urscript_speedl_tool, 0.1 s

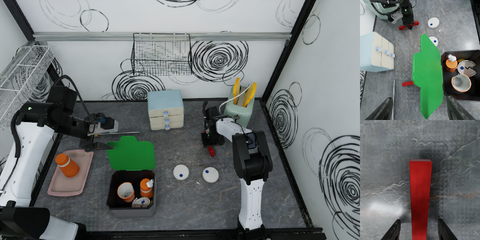R 157 878 563, -4 98 21, 98 0 20, 46. L -231 583 405, 65 73 22, 3 27 -96, 69. Camera 895, 1 77 63, 100 -1 0

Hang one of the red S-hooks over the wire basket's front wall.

speedl(in_tool([0.004, 0.000, 0.000, 0.00, 0.00, 0.00]), a=5) # right
rq_move(127) # right
speedl(in_tool([0.004, -0.001, 0.002, 0.00, 0.00, 0.00]), a=5) # left
rq_move(55) # left
